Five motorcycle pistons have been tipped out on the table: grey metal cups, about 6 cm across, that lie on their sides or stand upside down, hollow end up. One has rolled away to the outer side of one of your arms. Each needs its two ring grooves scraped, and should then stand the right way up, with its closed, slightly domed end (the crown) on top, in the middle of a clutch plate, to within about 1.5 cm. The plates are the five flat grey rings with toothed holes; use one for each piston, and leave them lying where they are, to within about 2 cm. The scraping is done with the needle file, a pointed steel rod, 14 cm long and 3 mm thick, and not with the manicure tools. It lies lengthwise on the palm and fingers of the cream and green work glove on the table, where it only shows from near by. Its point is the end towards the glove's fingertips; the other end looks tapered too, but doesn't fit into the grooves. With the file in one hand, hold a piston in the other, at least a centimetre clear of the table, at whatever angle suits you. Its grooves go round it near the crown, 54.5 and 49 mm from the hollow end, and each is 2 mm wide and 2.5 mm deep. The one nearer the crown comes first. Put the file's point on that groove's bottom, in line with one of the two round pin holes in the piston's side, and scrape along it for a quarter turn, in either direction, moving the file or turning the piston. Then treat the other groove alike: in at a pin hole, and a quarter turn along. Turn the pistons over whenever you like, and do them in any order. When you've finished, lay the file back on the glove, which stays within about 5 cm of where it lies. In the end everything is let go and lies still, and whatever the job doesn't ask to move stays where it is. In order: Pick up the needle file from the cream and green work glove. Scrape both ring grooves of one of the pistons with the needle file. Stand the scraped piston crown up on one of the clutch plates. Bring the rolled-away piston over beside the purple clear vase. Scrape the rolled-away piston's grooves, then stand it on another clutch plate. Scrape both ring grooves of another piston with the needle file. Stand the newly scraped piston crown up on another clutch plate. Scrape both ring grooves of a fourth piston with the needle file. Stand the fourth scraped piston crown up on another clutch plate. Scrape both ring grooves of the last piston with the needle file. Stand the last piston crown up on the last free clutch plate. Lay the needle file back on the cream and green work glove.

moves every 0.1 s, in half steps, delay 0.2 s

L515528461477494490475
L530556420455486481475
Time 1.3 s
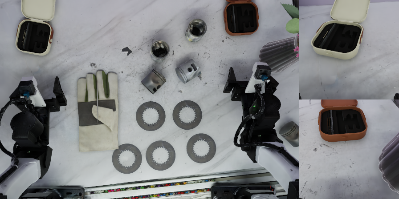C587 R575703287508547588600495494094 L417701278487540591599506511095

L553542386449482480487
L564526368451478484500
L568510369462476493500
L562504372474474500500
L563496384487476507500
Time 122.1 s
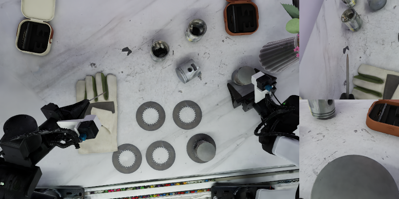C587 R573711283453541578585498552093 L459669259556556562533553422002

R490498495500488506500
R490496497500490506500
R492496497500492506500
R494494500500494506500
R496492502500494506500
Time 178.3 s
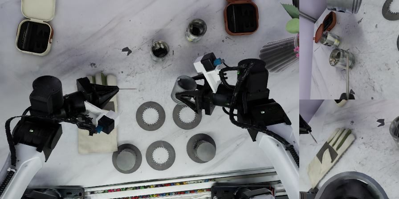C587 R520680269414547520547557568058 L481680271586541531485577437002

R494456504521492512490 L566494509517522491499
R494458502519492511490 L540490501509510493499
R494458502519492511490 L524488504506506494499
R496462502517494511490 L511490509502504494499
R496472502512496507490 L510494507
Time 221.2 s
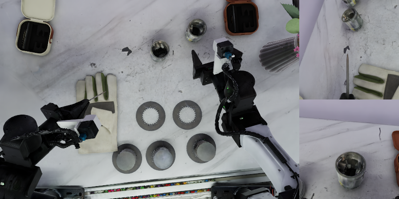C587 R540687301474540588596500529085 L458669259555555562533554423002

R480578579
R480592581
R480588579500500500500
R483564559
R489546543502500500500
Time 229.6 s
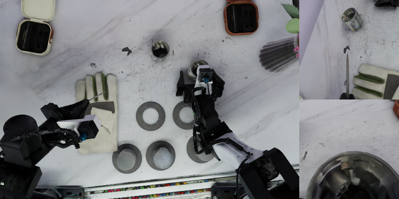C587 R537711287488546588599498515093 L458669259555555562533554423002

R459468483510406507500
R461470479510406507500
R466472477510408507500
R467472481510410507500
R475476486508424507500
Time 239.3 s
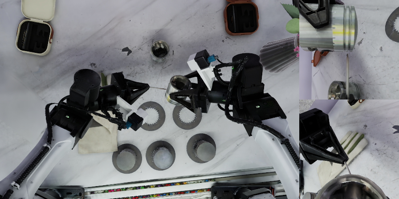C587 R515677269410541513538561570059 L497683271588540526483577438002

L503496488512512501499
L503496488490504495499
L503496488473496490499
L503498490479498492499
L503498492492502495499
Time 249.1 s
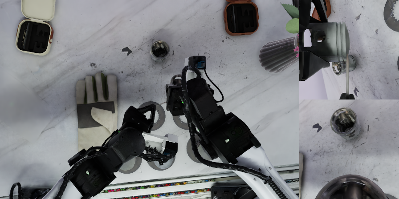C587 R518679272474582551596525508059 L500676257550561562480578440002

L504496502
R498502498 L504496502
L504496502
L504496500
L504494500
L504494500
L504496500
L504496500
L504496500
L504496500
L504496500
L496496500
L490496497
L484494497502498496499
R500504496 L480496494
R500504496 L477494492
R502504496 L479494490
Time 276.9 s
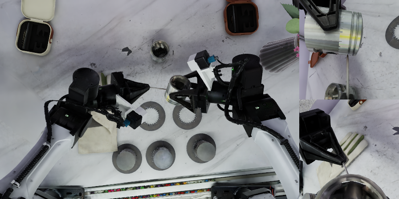C587 R515677270409540514537560570059 L497683270589538524488571431002

L500500502514504503499
L500502502514502503499
L500502502510502503499
L500502502510500503499
L500502502508500503499
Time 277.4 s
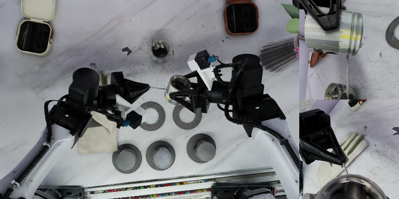C587 R515677270409540514537561570059 L497683271589538524487572432002

L498502502508500503499
L498502502506500502499
hold
hold
L498504502
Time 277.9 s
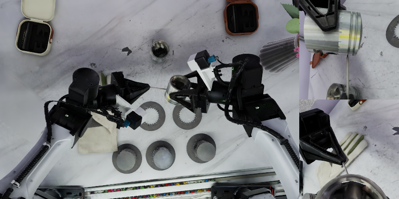C587 R515677270409540514537561570059 L497683271589538524486574435002

L498504500
L498504500
L498504500
L498504500
L498504500
L498504500
L498504500
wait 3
R498496502502500500490 L502504494506502504499
R498490506506500500490 L505508486513504509499
R499492508504502498490 L503506484511502509499
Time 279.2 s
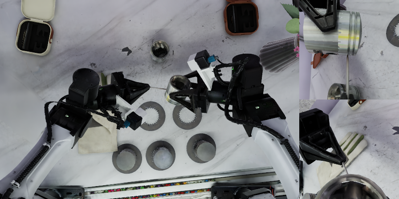C587 R515677270409540513537561570059 L497683271589538524485575436002

R501494510504506496490 L503506484505502508499
R501494512505512492490 L503504486501500508499
R503496516503518488490 L503504486499498508499
R503494514503522486490 L501502482499494510499
R501488510505522484490 L502502480499492510499
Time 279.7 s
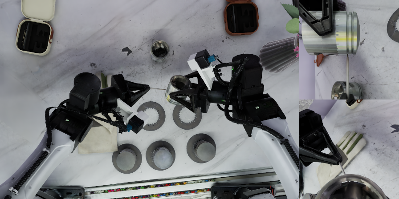C587 R515678270411543515541562567059 L497682270587541529483578440002

R500486506505524484490 L502502480497492510499
R500488502503524482490 L502506480495490512499
R500492500501524484490 L502512480493490512499
R500494500501524484490 L502512478491488513499
R502494500501526484490 L504510478491488511499
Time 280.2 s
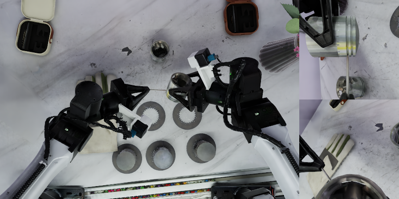C587 R516678272419552525556558559059 L497679268582544537483580443002

R502492500501526484490 L504510478491488511499
R500490500501526484490 L502510480493488512499
R500490500503526484490 L501510482493488512499
R502488502503526484490 L503508482493488512499
R502484504503526484490 L503506484495488512499
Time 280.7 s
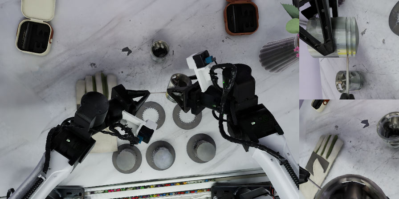C587 R516679271429562534570553549059 L497678265575549544482580442002

R502482504503526486490 L503504486495486512499
R502476506505526486490 L501500490497484510499
R501472508505526486490 L503496492497484510499
R501468510507526486490 L500494496499482510499
R501468510507526486490 L500494498499482510499
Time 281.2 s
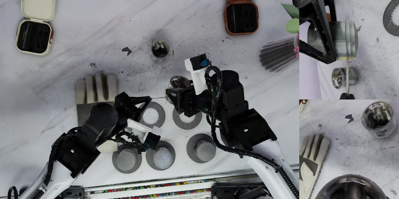C587 R516681271442571540581546536059 L498678261569554549480578441002

R501468512507526486490 L502492498499482510499
R503466512507526486490 L502490500499480510499
R503468514507526486490 L502490502499480510499
R501472514507526488490 L502492500499480512499
R497476514507526488490 L504494500499482512499
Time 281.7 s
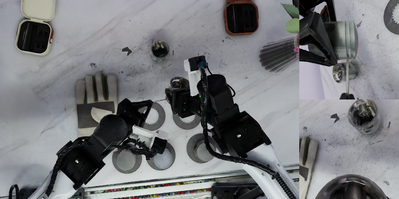C587 R517681270457578544590537524059 L499676259561556556481579442002

R495478514507524490490 L504496498497484512499
R493478514507522490490 L504494500497486510499
R493476515508516495490 L506492500498490506499
R491476515510512497490 L508494503498492504499
R491476513510508501490 L510496503
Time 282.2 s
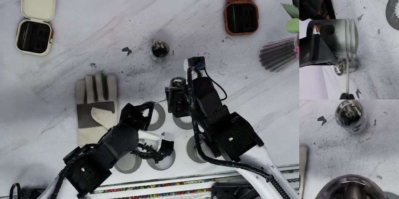C587 R517680270469583547595528512059 L499675258553559561481578441002

R491478513510506501490 L508498505
R495480512510504501490 L505498508
R497484510508504499490 L503496512500494500499
R499488508508504499490 L501496514
R502490506506504496490 L501494516500494500499
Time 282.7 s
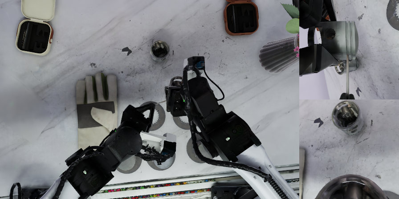C587 R517680270471583548596528510059 L500674257552559562481578441002

R502490506506504496490 L501494514500494500499
R502490506506504496490 L501494514
R502490506506502496490 L503494514
R502490506506502496490 L503494514
R501488508506502496490 L501494514
R502490506506502496490 L503494514
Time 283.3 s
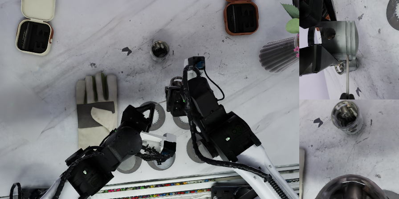C587 R517680270471583548596528509059 L500674257552559562481578441002

R502492506506502496490 L501496512
R500496502 L501500508
L500500504
R496498500
R496498500
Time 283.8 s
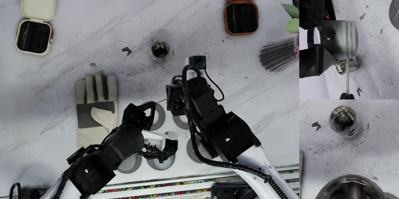C587 R518679271474583550597525508059 L501674258551559562482578440002

R496498500
R496498500
hold
hold
hold
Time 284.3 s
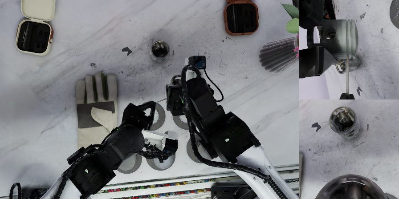C587 R518679272475582551597525508059 L500674259550559563482578440002

R500492504504500502490 L487516489494502506499
R501486510506502502490 L473532480487504511499
R501486510506502502490 L449514454483504509499
R501486510506502502490 L427496428479504506499
R530506496494490479490 L399488432469496486499
R562526481481476454490 L384496445456490467499
R594542473465462435490 L369524478447480456499
R619558469454452420490 L372544490444480452499
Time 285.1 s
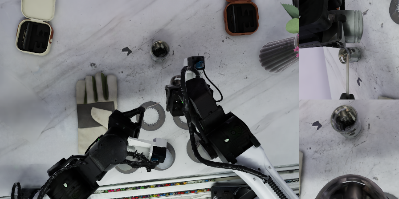C587 R518679270476584548597520513059 L487664255553556564494578437002

R635566466442448419490 L388550494449484454499
R635566460436442423490 L407546489459488457499
R634558456427438434490 L439538483470494468499
R632554454422436442490 L459532481478496478499
R630550456417438452490 L488528477483504487499
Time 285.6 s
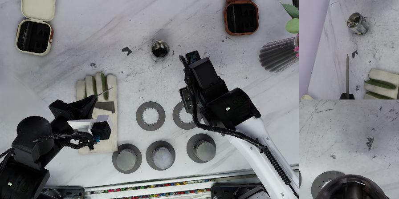C587 R536689269503598518591490541059 L460666262552554567531561427002

R628550458415440461490 L500528474487508491499
R607554464426454470490 L506528470488510495499
R591560465438466477490 L508530471488510495499
R561550461453480484490 L508530471488508497499
R541538459467492487490 L506530472488508497499
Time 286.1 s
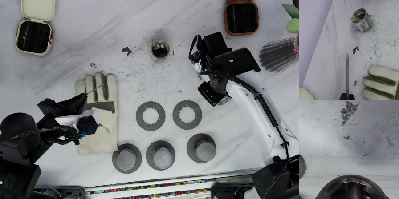C587 R554702269521596485573495568059 L458666263553553566535558426002

R531516462477496490490 L506524476490506497499
R529506464481498491490 L503518482492504499499
R529504462479500490490 L501514488494502500499
R529504462479500490490 L500508494
R529502462479500490490 L500506498
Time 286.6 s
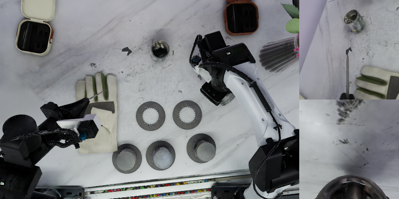C587 R555706269523595480570498571059 L459669260556554563533555423002

R529502462479500490490
R529502462479500490490
R523502466483500491490
R514500473486500493490
R507496485492500497490
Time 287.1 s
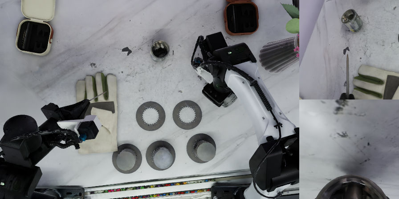C587 R558707266526593475570500571059 L459669259556555562533554422002

R503496492
hold
hold
hold
R498510506
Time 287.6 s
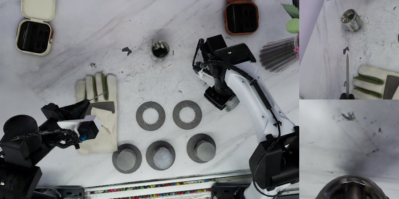C587 R559707264527592471570501571059 L459669259556555562533554422002

R497520508504500500490
R497526508
R498530506
R497524508504500500490
R497518508
R497512510
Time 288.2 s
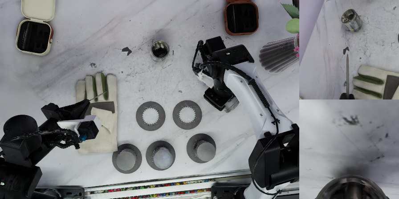C587 R559710263528591470570502571059 L459669259556555562533554422002

R497510510
R495508510504500500528
R497506510504500500528
R497506508504500500524
R495506508
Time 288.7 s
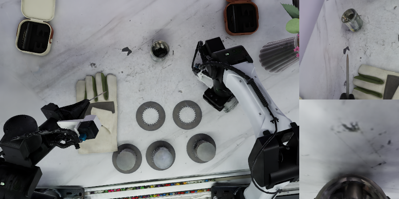C587 R560711263528591471570501571085 L459669259556555562533554422002

R495506508
R496504504
R491498509505500508500
R487490513511498515500
R480480523528496530500
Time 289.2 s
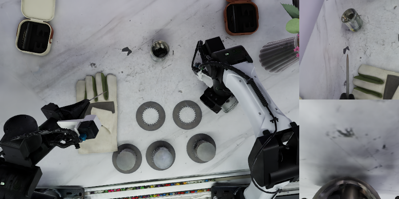C587 R559711264528592472570500571085 L459669259556555562533554422002

R475468532543496545500
R473456540564496561500
R468452552577494572500
R468458548580492576500
R466460552580490576500
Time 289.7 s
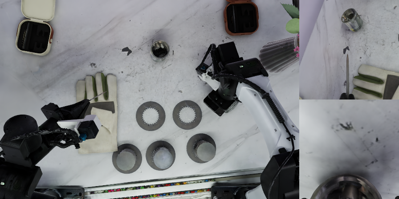C587 R559709264507599492570501571085 L459669259556555562533554422002

R466458554582488576500
R464448555586486577500
R466438556591486575500
R468426556597484574500
R474420552599484572500
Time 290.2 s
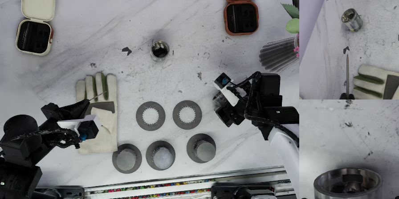C587 R560710263467590529571503570085 L459669259556555562533554422002

R480418547599484568500
R485430539588486557500
R488446529577486548500
R489470517551490536500
R492486505532494527500
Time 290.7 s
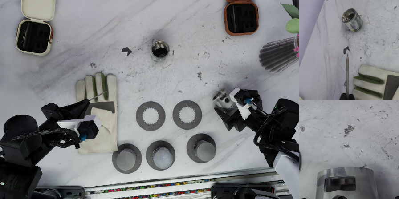C587 R560710264441555559572503569085 L459669259556555562533554422002

R491472511527494514500
R493464514523494510500
R493466512518494505500
R493468510516494505500
R493472508514494505500
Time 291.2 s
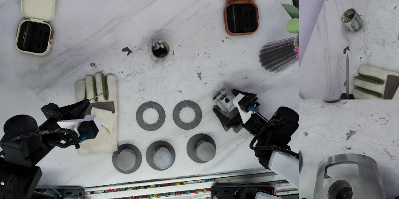C587 R559712264437545563572503569085 L459669259556555562533554422002

R493472508514494505500
R496476506512496505500
R498482504508496503500
R500488502
R500494500
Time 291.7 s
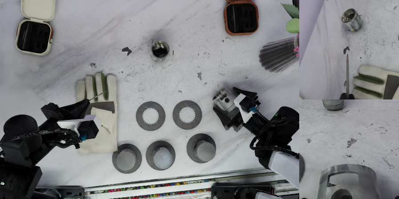C587 R558709265435540564570502571085 L459669259556555562533554422002

R500496502
hold
hold
hold
R502502500500502500460
R502502500500502500460
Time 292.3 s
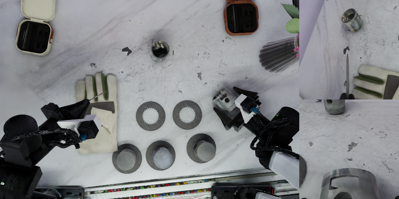C587 R558708265434539564570501571085 L459669259556555562533554422002

R500502500500500500460
R502502500500502498460
R502502500500502498460
R502502500500502498460
R497490484480504504490
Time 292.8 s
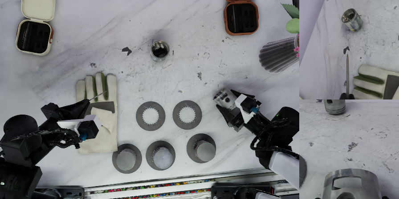C587 R558708265434539564570501572058 L459669259556555562533554422002

R494478467461508511490
R471456460430514521490
R449446462407518531490
R428456464391522532490
R419476458381526529490
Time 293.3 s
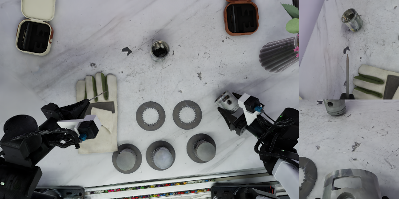C587 R556700262434547559573518566058 L459669259556555562533554422002

R417494452376532519490
R422496450377534509490
R423496454380538497490
R425500454381540487490
R425504452384544473490
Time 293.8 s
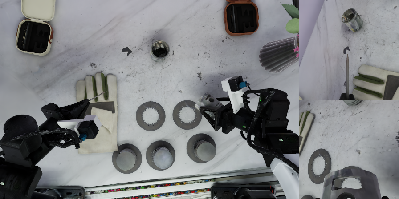C587 R537693258433569528574559532058 L459669259556555562533554422002

R426504450387544461490
R430506449394546448490
R432508445399546436490
R430514447411544425490
R428518448422542416490
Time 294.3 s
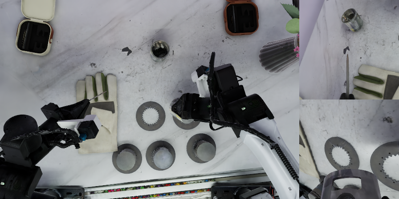C587 R518692255451587490587546481058 L459669259556555562533554422002

R433532461443532427490
R444544472461524439490
R482546473475514458490
R504540480484506475490
R518522479489502485490
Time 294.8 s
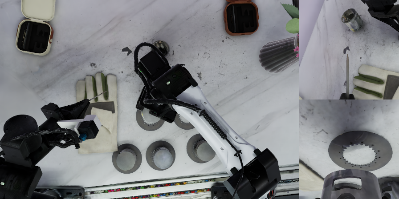C587 R498701253479593469591507460058 L459669259556555562533554422002

R517510483491500489490
R517508483491500489490
R515506485493500489490
R515506485493500489490
R515506485493500489490
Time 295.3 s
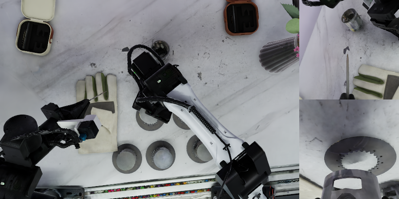C587 R498702252481593468591505459058 L459669259556555562533554422002

R513506485493500489490
R511506485493500491490
R507504488494500496490
R502500494
R500498496
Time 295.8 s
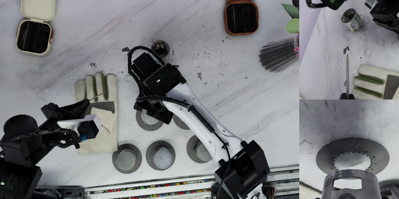C587 R500704251484592465591500458058 L459669259556555562533554422002

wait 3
R494514500
R488528501504500502490
R490534499
R490538501502500502490
R492528505
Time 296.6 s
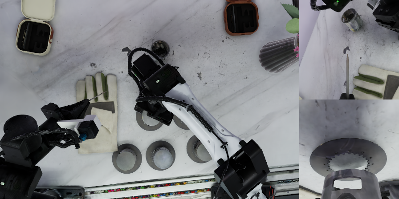C587 R500706249486592464591498459058 L459669259556555562533554422002

R493520508
R496512506
R496508506
R493502508504500502528
R493502508502500502528
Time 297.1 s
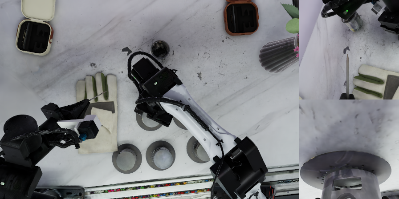C587 R501710249486592463591497459058 L459669259556555562533554422002

R493502508502500502524
R493502508
R493502508
R493502508
R493502508
R496502504
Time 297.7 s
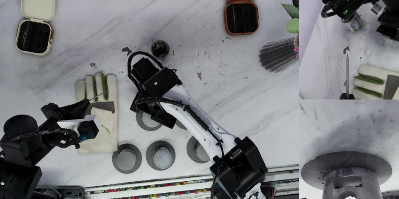C587 R500709249486592464591498459085 L459669259556555562533554422002

R498502502
hold
hold
hold
hold
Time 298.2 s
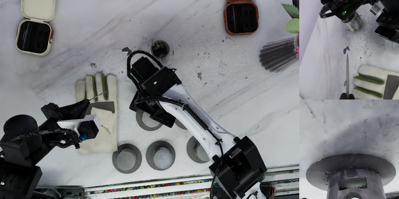C587 R500710250485592464591499459085 L459669259556555562533554422002

R507468492496500498500
R513436485494498496500
R506396506509488509500
R498368530524480524500
R499384562555466542500
R503406587580456556500
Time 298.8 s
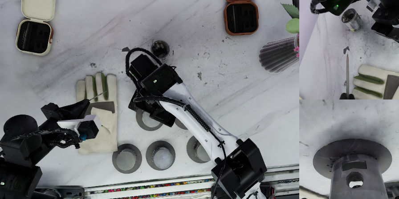C587 R498702251484593466592502462085 L459669259556555562533554422002

R521436594592452555500
R526456604599452550500
R522460610607452542500
R518454612614452537500
R517442614620454531500
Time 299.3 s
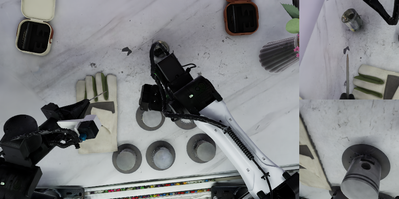C587 R504692261460592498592540495085 L459669259556555562533554422002

R517430616626458526500
R521424616631464518500
R524418612633468512500
R528416608632474506500
R530414603630480500500
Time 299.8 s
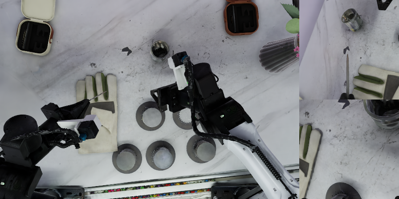C587 R510691274444574536581541542085 L459669259556555562533554422002

R530422586615486497500
R529428572601492496500
R524442556574498498500
R521466540550500498500
R516474529532502498500
